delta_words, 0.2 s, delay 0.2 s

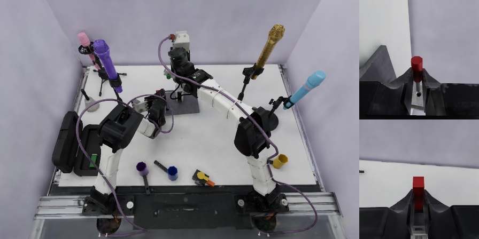R -13 659 685, -10 26 96, 99 0 11, 14. L -103 859 670, -20 18 96, -1 -98 18, 15. Camera 948, -1 86 51, 100 1 0

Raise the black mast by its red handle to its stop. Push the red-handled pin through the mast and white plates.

R left 2 down 1 near 2 tipaway 0 close 14 L right 13 up 1 away 1 tipaway 0 close 15
